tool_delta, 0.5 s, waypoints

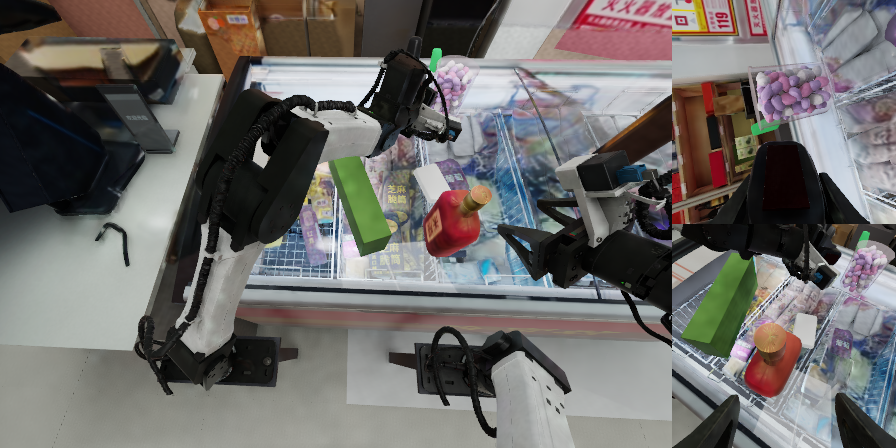R 261 342 167, -38 56 74, 87 -7 49, 70. L 188 430 507, 58 37 73, -24 93 -28, 44. Camera 545, -2 90 43, 100 2 0

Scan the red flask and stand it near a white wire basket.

R509481589504504501499 L500500500500500500476
